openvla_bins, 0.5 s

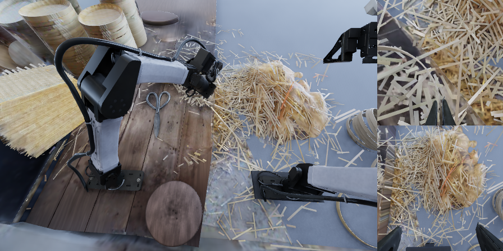R 403 -168 365, 7 -2 100, 100 4 -7, 92. L 95 -164 682, 45 2 89, 69 63 -37, 5. Camera 573, -3 -48 -88

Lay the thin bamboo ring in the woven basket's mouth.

128 128 128 128 128 128 255 94 91 128 127 120 113 0
